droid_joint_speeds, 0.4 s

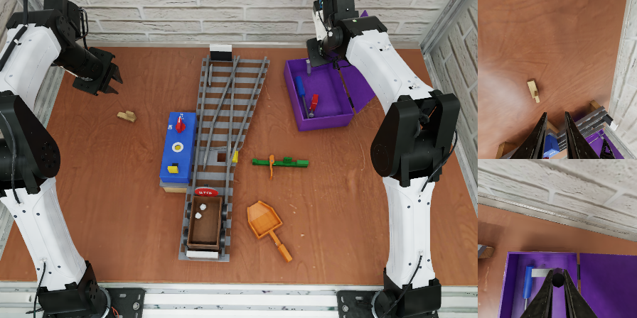R joints 11 140 131 -43 9 -7, 614 -215 103, 61 -5 -79, 18 -96 20, 15. L joints 6 129 120 -65 14 -62, 500 319 102, 26 -22 -94, 87 -36 33, 25. Camera -6 6 716, 44 0 -90, 1 -100 0

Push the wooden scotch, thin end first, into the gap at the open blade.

[0.00, 0.00, 0.00, 0.00, 0.00, 0.00, 1.00, 0.00, 0.02, -0.01, -0.06, 0.04, -0.01, 0.72]
